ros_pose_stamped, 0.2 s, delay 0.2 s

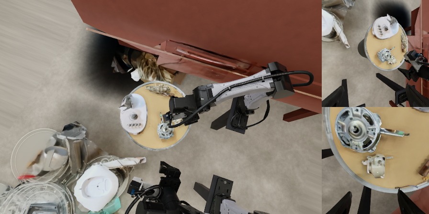R 283 -82 105, 16 10 -98, 63 -78 2, 67. L 305 192 296, 41 -41 -82, -2 -90 44, 92. Camera 318 133 991, 8 -24 -97, -95 -32 0
right_pose: {position: {x: 0.2826, y: -0.0818, z: 0.1055}, orientation: {x: -0.939, y: -0.331, z: -0.091, w: 0.023}}
right_gripper: {position: 0.0669}
left_pose: {position: {x: 0.3054, y: 0.1922, z: 0.2964}, orientation: {x: 0.952, y: 0.036, z: 0.205, w: 0.223}}
left_gripper: {position: 0.0915}

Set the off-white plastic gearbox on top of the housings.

right_pose: {position: {x: 0.2814, y: -0.0806, z: 0.1096}, orientation: {x: -0.934, y: -0.340, z: -0.101, w: 0.036}}
right_gripper: {position: 0.0678}
left_pose: {position: {x: 0.3053, y: 0.1922, z: 0.2965}, orientation: {x: 0.952, y: 0.036, z: 0.205, w: 0.223}}
